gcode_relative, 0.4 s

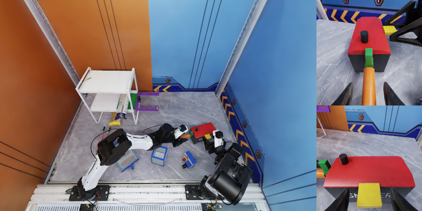R 279 -373 93, 92 29 -26, 30 -96 0, 61. L 297 -229 71, 27 -88 -39, -96 -29 -1, 46. Camera -125 -63 879, 64 0 -76, -1 -100 -1

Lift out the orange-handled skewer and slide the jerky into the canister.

T1 G91 G1 X0.2 Y0.5 Z-0.1 A0.1 B0.1 C-0.1 S60.0
T2 G91 G1 X0.1 Y0.1 Z-1.4 A0.2 B0.1 C0.1 S45.0
